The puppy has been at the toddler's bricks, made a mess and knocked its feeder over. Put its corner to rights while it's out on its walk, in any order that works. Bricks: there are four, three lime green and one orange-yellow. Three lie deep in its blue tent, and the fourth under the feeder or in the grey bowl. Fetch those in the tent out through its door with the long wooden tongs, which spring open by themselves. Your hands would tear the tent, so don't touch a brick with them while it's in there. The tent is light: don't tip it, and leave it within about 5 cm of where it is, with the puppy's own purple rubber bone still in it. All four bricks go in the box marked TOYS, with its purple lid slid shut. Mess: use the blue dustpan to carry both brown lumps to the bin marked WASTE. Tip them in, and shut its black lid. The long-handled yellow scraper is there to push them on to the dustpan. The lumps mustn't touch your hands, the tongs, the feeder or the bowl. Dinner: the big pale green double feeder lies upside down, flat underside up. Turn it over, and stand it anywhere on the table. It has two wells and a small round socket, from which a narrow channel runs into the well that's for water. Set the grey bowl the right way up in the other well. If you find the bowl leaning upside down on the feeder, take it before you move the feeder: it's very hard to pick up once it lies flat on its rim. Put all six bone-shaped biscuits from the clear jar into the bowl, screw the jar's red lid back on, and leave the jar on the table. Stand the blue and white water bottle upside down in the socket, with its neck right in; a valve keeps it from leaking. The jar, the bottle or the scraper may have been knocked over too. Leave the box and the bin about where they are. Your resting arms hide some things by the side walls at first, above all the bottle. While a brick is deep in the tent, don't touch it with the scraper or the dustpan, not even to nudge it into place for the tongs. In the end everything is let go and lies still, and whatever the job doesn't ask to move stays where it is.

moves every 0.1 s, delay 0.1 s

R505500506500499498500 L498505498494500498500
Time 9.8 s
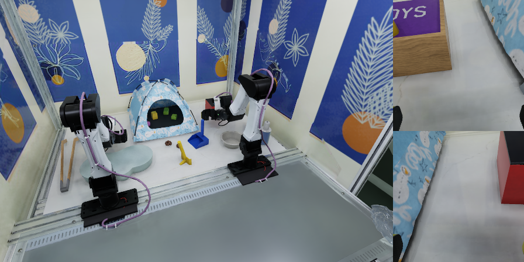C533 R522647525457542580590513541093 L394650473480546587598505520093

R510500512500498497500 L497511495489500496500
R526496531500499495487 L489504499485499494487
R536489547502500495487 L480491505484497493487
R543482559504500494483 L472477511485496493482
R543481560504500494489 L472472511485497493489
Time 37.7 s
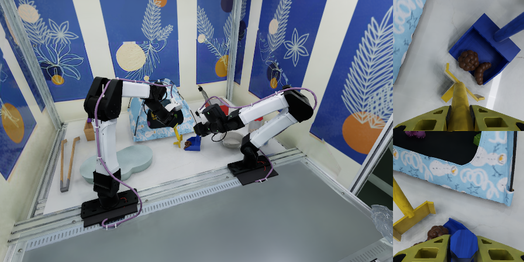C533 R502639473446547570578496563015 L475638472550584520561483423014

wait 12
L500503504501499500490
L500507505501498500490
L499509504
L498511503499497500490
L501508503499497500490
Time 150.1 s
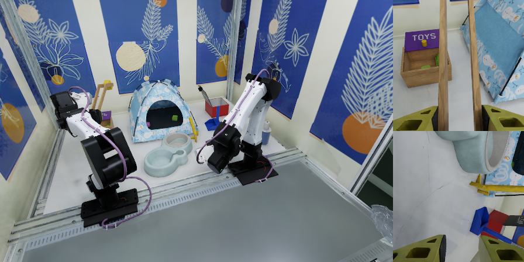C533 R516641434463557574466418546024 L393607446494539592600496509031

L466531480498504508490
L470529481498504508490
L474526482498505507490
L481522487500506506490
L484519491502506506490
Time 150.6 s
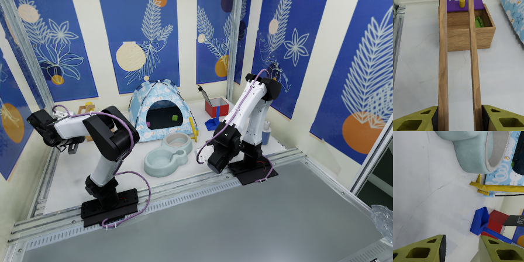C533 R516641434463557574466418546024 L372626434482552584598499521031

L494514498507507506490
L498510504511507508490
L502507507513508509490
L501504509514508509490
L501503508514507509490
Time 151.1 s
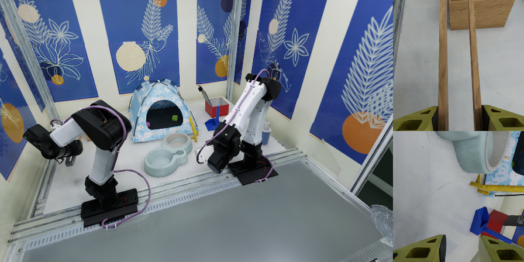C533 R516641434463557574466418546024 L368639431482555582597498523031

L502503508514507508490
L503500507513507507490
L504498507512506506490
L505495506511506504490
L507495505510506502490
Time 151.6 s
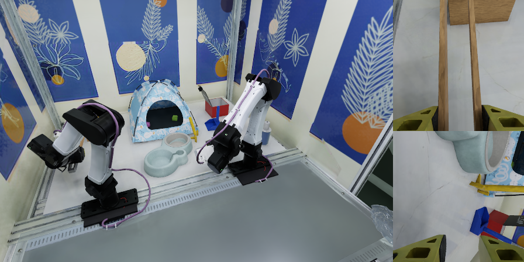C533 R516641434463557574466418546024 L368646431481550584598500522031

L507492505509506502490
L508491505508505502490
L508490505508505502490
L508490505508505502490
L508489505508505502490
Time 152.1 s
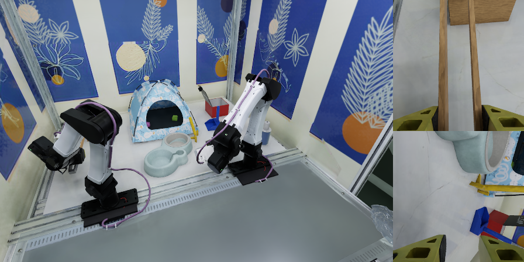C533 R516641434463557574466418546024 L368647431481549585598500522031

L508489505508506502490
L507489505507506502490
L506489504506505502490
L504491503505504502490
L503494502503503501490
